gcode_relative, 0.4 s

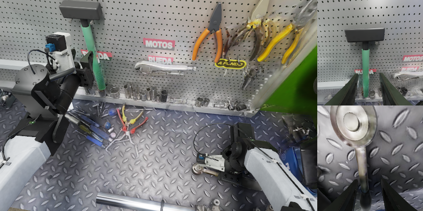R 321 -235 27, 1 0 -100, 99 -14 1, 51. L 499 245 367, 100 0 0, 0 -100 -4, 48. Camera 131 -21 724, 54 7 -84, 13 -99 0

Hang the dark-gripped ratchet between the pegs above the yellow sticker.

T1 G91 G1 X0.4 Y-0.1 Z-2.2 A0.0 B0.2 C0.0 S49.9
T2 G91 G1 X-6.2 Y-0.5 Z0.4 A0.0 B-0.3 C0.0 S48.2
